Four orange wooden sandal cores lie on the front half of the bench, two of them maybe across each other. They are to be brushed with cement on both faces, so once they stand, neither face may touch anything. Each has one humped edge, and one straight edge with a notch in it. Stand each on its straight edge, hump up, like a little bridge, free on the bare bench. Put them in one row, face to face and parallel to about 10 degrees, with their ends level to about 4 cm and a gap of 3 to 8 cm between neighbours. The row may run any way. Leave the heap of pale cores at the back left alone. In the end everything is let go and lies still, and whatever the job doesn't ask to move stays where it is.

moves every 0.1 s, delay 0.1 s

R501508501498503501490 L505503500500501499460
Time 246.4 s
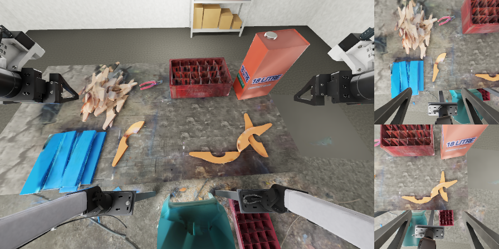C562 R590565307499589546600499503092 L414566306500589545600499502092

R501515503497507502490 L510505499499501497460
R502529505494512503495 L519510499499503495476
R503536509494517504500 L527512498499503492495
R504526509497514502500 L522507498500502493500
R506526512498514501500 L524504498502501493500
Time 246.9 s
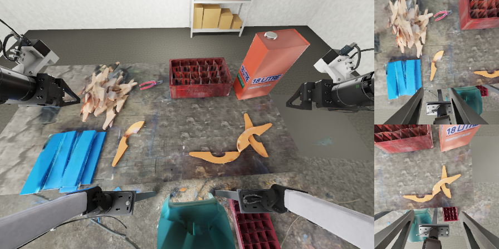C562 R590575306499592538600504494083 L418571306504591541600496499049

R506530514499514501500 L527503498503501493500
R506540514497515501500 L534508497502502491500
R506529512498512500500 L525504498502500492500
R506527514499512500500 L524504498503500492500
R506529515500513500500 L527504498503500492500
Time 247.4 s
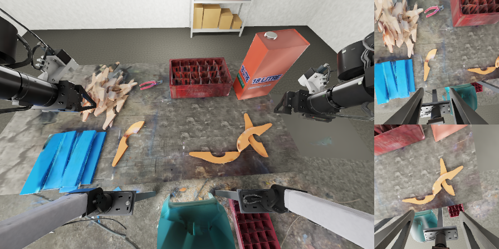C562 R591588309502595532598506479083 L427575305511591540599490496049

R506540514497515501500 L533507497502501492500
R505530512498512500500 L525503498502500493500
R506529513499512500500 L524504499502499492500
R506530513499513500500 L525505499502499492500
R506540512497514501500 L532507497502501491500
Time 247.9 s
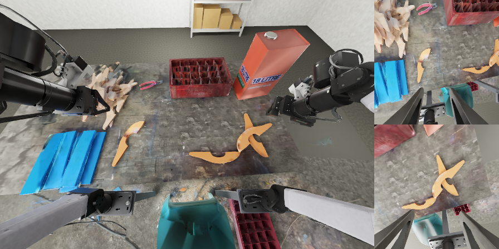C562 R591601312503596527594507467083 L436579305516591539599486493049

R505531510497511500500 L524503498502500492500
R505531511498512500500 L524503499502500492500
R506532512498513500500 L526504499502500492500
R505542511496514500500 L533507497501501491500
R505532508497511500500 L525503498501500492500
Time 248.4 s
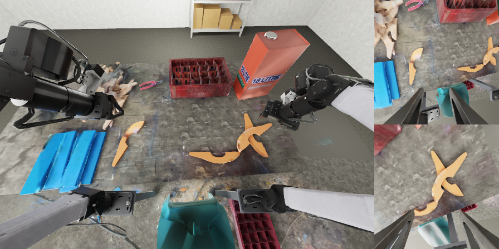C562 R592615315503598520588507454083 L445584304522590537598480490048

R505531509497511500500 L524503499501500491500
R505532511498512500500 L526504499502500491500
R506542510496514500500 L532508497501501491500
R505534505496512500500 L525503498501500492500
R506533506496512500500 L524501500502500491500
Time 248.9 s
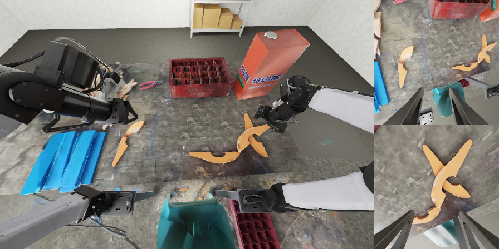C562 R593629318502599514582506443083 L455589303528589535596475488048

R506534508497513500500 L526503500501500491500
R506543508495514500500 L532508498500502491500
R505533505495511500500 L525504498500501492500
R505531504495513500500 L529507500500501491500
R506528506495515501500 L532510500499501491500
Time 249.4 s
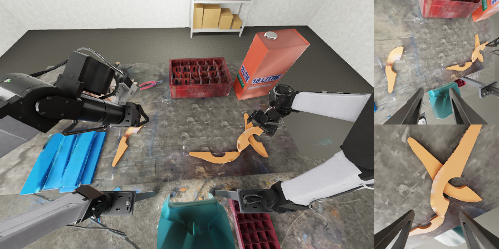C562 R593643320501600507574504433083 L463592303534587535594469485048

R505527506495514501500 L533512499499501491500
R505525507496513500500 L528510500498501491500
R506519508498511500500 L523506501499500492500
R506517508499509500500 L520504501499501492500
R505515506499508500500 L518504500499501493500
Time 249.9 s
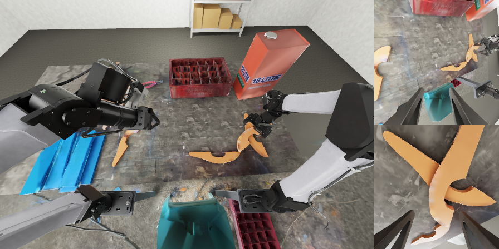C562 R594654321500600502565501424083 L472596302541585534591463484048

R505513505498507500500 L515504500498501494500
R505509504499506500500 L513503499498501495500
R504508504499504500500 L513503498498501495500
R504509502499503500500 L513504497498502495500
R503511501498503500500 L513505497498502495500
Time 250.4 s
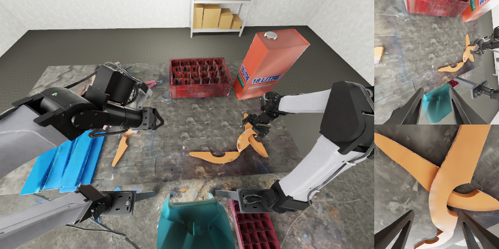C562 R594658322500600501561501421083 L476597303544583533590459483048

R503512500498503500500 L513505498498502495500
R503508500499503500500 L511504498498501496500
R503505500 L509502498498501496500
R503503499 L507501498498501497500
R503503497498502500500 L506501497498501497500
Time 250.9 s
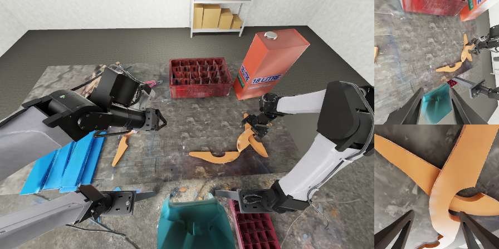C562 R594660323500600502561502421083 L478598303547582533588457482048

R502503496497502500500 L506502497498501497500
R502503496497502500500 L506501497498501497500
R502503496497502500500 L505501498
R502502497 L503501499
R502500498
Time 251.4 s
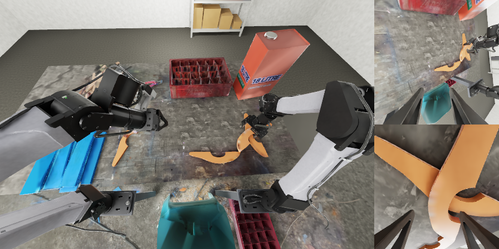C562 R595661323500600501560501420083 L479599302549582531587455482048

R501499498
R500499497
R500500496
R500500496
R500500497
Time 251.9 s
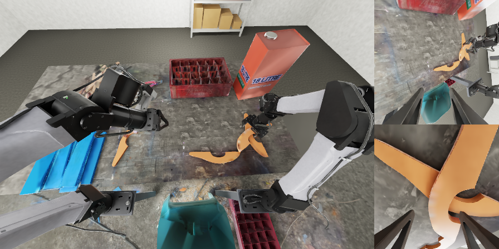C562 R595661323500600501559501419083 L480599302549581530587454482048

R500500498
hold
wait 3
R502505500
R503510500500502500500
R503512501500502500491
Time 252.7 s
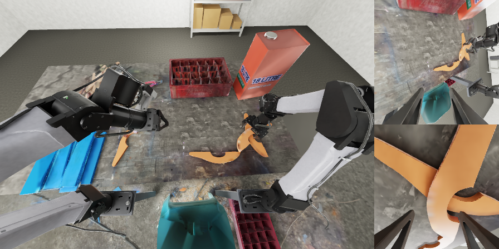C562 R595662322500600499559499419083 L480599302549581530587454482048

R502511503502501500491
R502508507504501499482
R502505509505500499486
R502504508505500499460
R502504507504500499460
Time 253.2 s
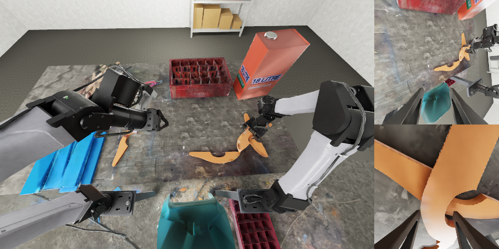C562 R595665321499600497558498419044 L480599302549581530587454482048

R501503507504500499460
R501503506504500500461
R501503506504500500461
R501503505503500500461
R501489504 L505503499500500499515
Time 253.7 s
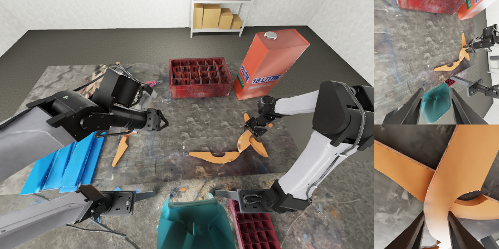C562 R595665321500600497558498419040 L480599302549581530587454482048

R501475504 L511505499500501498515
R495461503505498502490 L521510499499502495509
R490448504507495505490 L529512500499503493500
R489453501506495505490 L524507501500503493500
R479461494505492510490 L530507502501503492500
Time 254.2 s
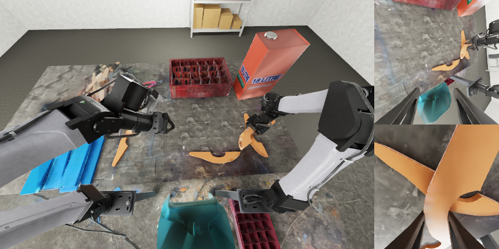C562 R596655326501600506559505419040 L485605301552581527585452481064

R469471487504489514490 L536507502501503491500
R467475484503488515490 L537509501500503491500
R460473488506486516490 L539511501500502491500
R453474492508485517490 L541510502501502490500
R454477493508486515490 L537507502501502490500
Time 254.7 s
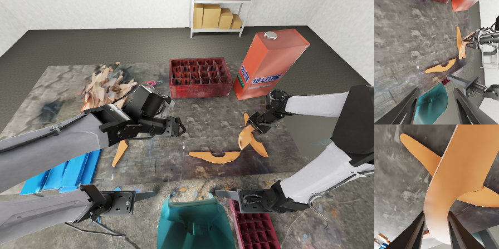C562 R589650323490599511564515425039 L496610300557578524582446479064

R450477497510485516490 L539508503501502490500
R450475500513485517490 L541508503501502490500
R455475502513486516490 L538506502501502490500
R453474504514486516490 L540508502500503490500
R450473505516485517490 L542507503501503489500
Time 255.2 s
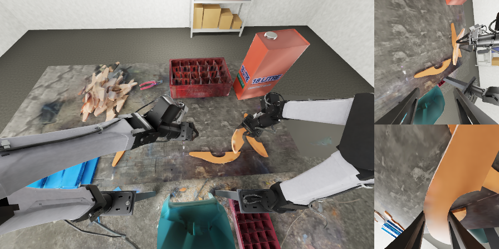C562 R575647319474595514570529435039 L509618300564574521577441477064

R454475503515486516490 L539506502501503490500
R451473503515485517490 L539502502501503489500
R449471504516485518490 L538496505502503488500
R454472504515486517490 L533492506502503489500
R456472504516486518490 L536494506502503489500
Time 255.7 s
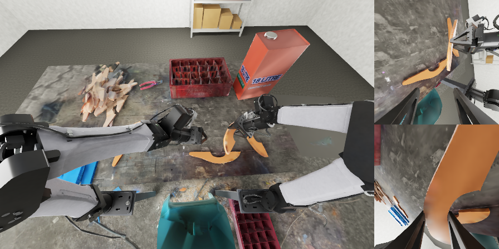C562 R561645318458589520573546448039 L519627299568571517573435477064

R460472505516486518490 L537493508502502489500
R464473504516486517490 L536494507503502490500
R468473504515487515490 L532495507503502492500
R473473504514488513490 L528493508503502493500
R476474504513489512490 L527491509503501493500
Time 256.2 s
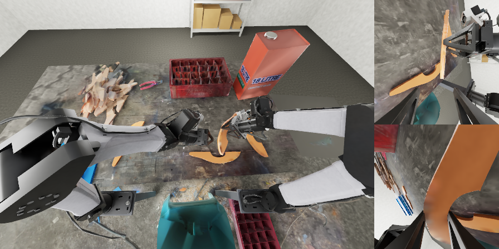C562 R552643317445580523570559460039 L527631299572568515569432476064

R478475503512490511490 L524492507503501494500
R480477502510491510490 L521492506502501495500
R482478501509492508490 L519492506502501495500
R484479501508493507490 L519492507503500495500
R485480501508493507490 L519493506503500495500
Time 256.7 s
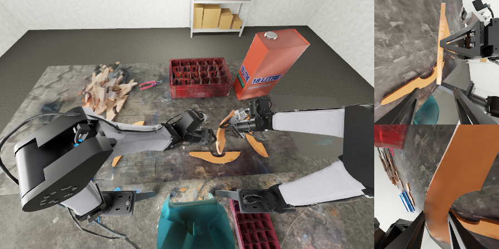C562 R549641318440576524568564466039 L531633300573566515568431476064

R486480501507494507490 L519493506503501496500
R487480500507494506490 L516491506503500496500
R489482500506495505490 L514489507503500496500
R492487500505496504490 L512488506503500496500
R496494500502498503490 L512489506503500496500
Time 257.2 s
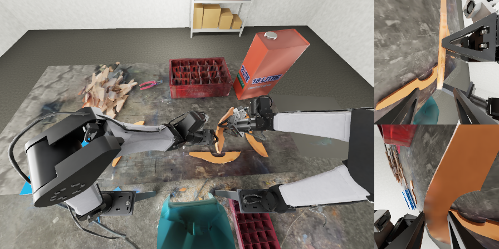C562 R546637318436572526567569472039 L533635300574566514567430475064

L512489506503500496500
L512489506503500497500
L510491505502500497500
R501502500 L506494503
R501502500 L502499502
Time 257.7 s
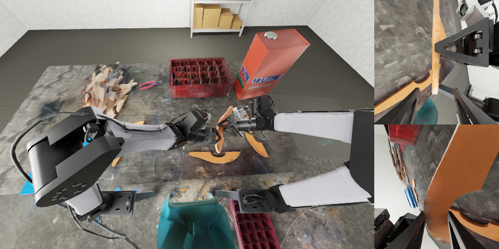C562 R545636318434570526566571475039 L536632301576563515565428474064

hold
hold
hold
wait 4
L508508502
L517515503
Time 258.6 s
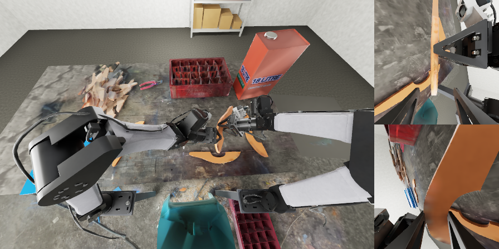C562 R545636318434570526566571475039 L537632302576563515565428474064

L520519503500500500492
L518518502500500500492
L511508502501499500460
L506500503502499499460
L503497502502499499462
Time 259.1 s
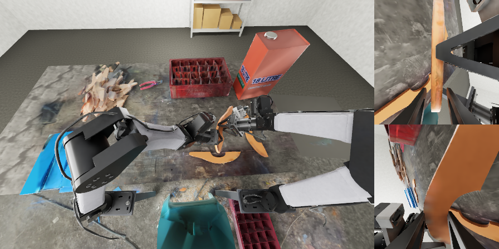C562 R545636318434570526566571475039 L543639302575564514565429474029

L502497502501500499481
L503496502501500498487
L503496501500500498487
L503496501500500498487
R501501500499500499531 L503496501
R501500499499500499531 L503496502
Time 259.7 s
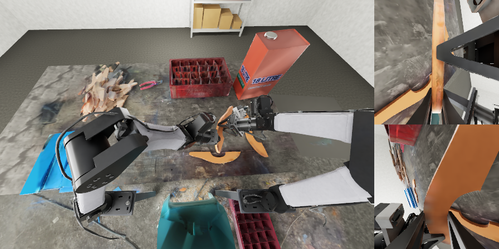C562 R545636318434570526566571475041 L543639303575565515566430474014

R503498498499500500526 L502496501
R506495498
R513486494 L499501499
R521477490 L498502499
R522472487502495499500 L495503499500500502490
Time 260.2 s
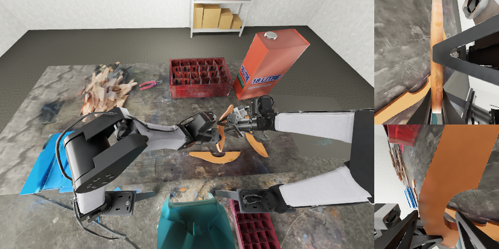C562 R547636318435571526566570473069 L544638303576563516565428474014

R518469486506490498500 L491503498500498504490
R510476484508483497513 L485505498501496507490
R506484481510478496513 L478506499501494511490
R501493479511475496506 L468508498501493513490
R498498479512474496500 L461508497501492515490
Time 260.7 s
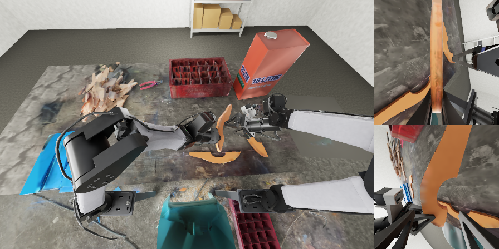C562 R554631314436573523572568486081 L542639304574565518567430476014

R495501480513474496500 L457504497502492515490
R495504479512474496500 L457500499503491514490
R494509476511474495500 L456499500503491514490
R494513473510474495500 L455501500503491515490
R494516471509474494500 L454503501503491516490
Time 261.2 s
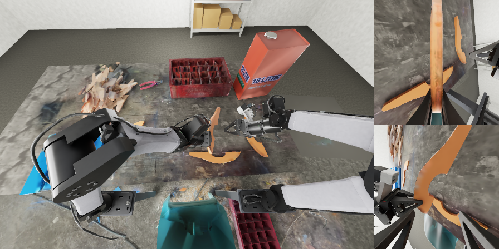C562 R554633310436574519576562519081 L531642302563574523578440481014

R494517471509473493500 L452504501502491516490
R495517473509473492500 L450504501502491516490
R497518474510474492500 L449504501502491516490
R498518474510474492500 L449504500503491517490
R498518475510474492500 L449504500503491517490
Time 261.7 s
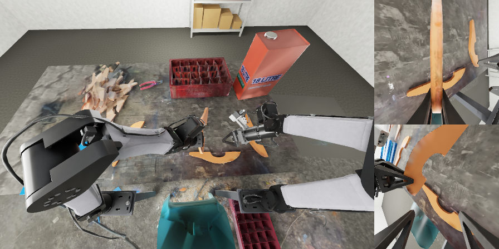C562 R552639302437577510570552549081 L520644303550581529586451488014

R498517478512474492500 L448505499503491517490
R498517479512474492500 L447505499502491517490
R499517480513475492500 L446505499502491518490
R499517482513475492500 L446504499502491518490
R499517483514475492500 L446504498502491518490
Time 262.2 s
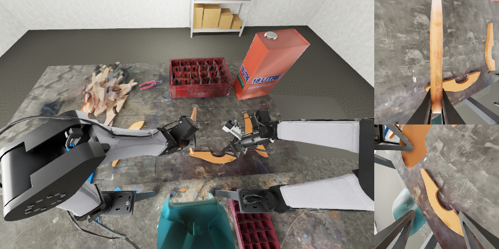C562 R551646293442582502554537576081 L507646303535587535593465495014

R499517484514475492500 L445504497502491518490
R500517483514475491500 L444504497502490518490
R500517484514475491500 L444504496502490518490
R500517484514475492500 L444503496502490518490
R501516486514475492500 L443503495501490518490
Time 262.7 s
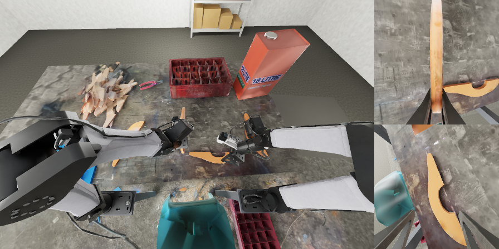C562 R550651287449586499534521592081 L496648304521590539597476502014

R501514488514475492500 L446508495501490519490
R501512490513477492500 L450512495501490518490
R502509493510482494500 L458512494501492516490
R503511495508486495500 L462515492500493515490
R503514496506489495500 L464518492499493514490
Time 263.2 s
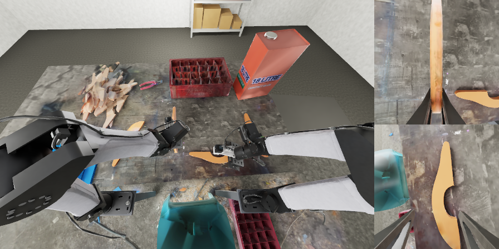C562 R549656283455589500508505600081 L487650305509590543599486509014

R502515495504490496500 L465520491498494514490
R502513496504492496500 L467519491499494513490
R502508498503494497500 L470513493499495511490
R502507498503496498500 L473511494500496510490
R502508498501497498500 L475511494500496509490
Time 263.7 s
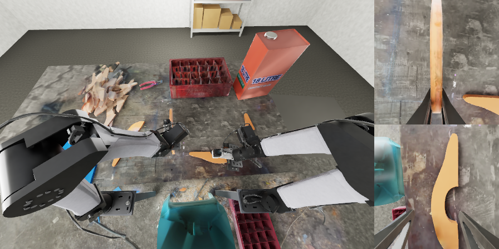C562 R549660282457590500501501600081 L484654304503591542599491511014

R503510496500497498500 L475513494500496509490
R502511496500497498500 L474514493499496510490
R502507497501498498500 L475512493499497509490
R502504497 L475509493499497509490
R502502497 L476507493500497509490
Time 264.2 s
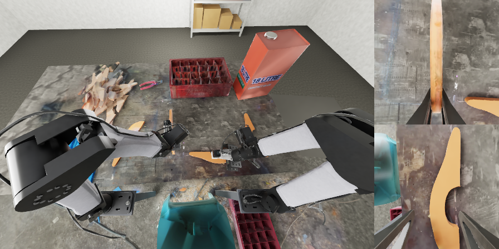C562 R549663282458591500501500600081 L484656304503591542599491512014

R502502496 L475507493499497509490
R502502495 L475507493499497509490
R502502495 L474507492499497510490
R502501497 L478506493499497509490
R501500498 L484504495499498507490
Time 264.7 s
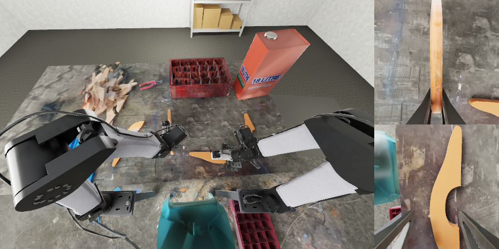C562 R550664282459591501500499600081 L480657303499590543599495513014

R501500498 L489503496499499504490
L493502497499499503490
L496501497
hold
hold
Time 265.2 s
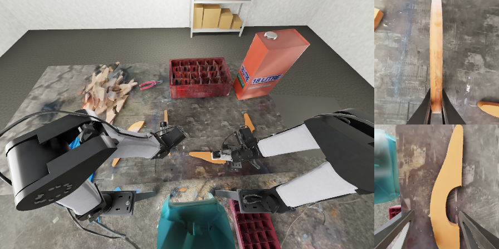C562 R550664282459591501499499600081 L477658303494590543599499515014

L502499500
L502499501
L503499501
L503499501
L503499501
L503499501
L502499501
L502499501
R498507500 L502499501
R497514502 L502499501
R497517502499500500492 L502504501
R497514506501501501492 L502510501
R496508512504501502482 L502512500
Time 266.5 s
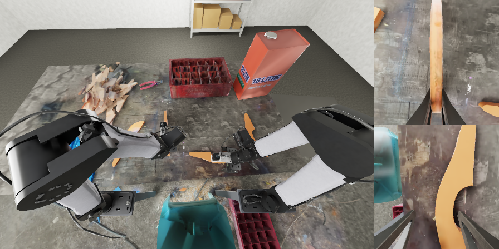C562 R550668279460592496498504600074 L477659302493591542599501515014

R495506514505501502486 L503511502
R496504512504501502460 L504505503501500497535
R496502511504501502460 L504504502500500497535
R496501510503501501460 L504504501500501498525
R496501509503501501467 L503503500
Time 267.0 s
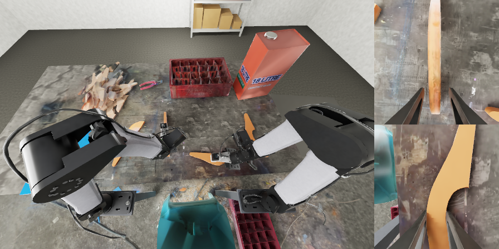C562 R550669280460592497498502600034 L477661302492591542599501515047

R497501509503501501467 L503502500
R497501508503501501467 L503502500
R497487508 L503488500
R497473508 L502474499
R495459510501504502490 L501457499
